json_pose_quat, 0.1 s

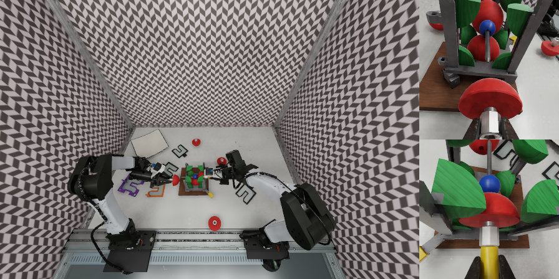R 271 -60 101, 16 73 -66, 97 1 25, 15. L 264 171 72, -6 -94 -32, -98 1 18, 19. Camera -45 -55 799, 63 1 -77, 0 -100 -1
{"right": {"position": [0.271, -0.060, 0.101], "rotation": [0.200, -0.603, -0.683, -0.361], "gripper": 0.015}, "left": {"position": [0.264, 0.171, 0.072], "rotation": [0.462, 0.609, -0.538, 0.355], "gripper": 0.019}}

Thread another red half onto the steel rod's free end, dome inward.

{"right": {"gripper": 0.000}, "left": {"position": [0.269, 0.164, 0.091], "rotation": [0.476, 0.597, -0.520, 0.382], "gripper": 0.005}}
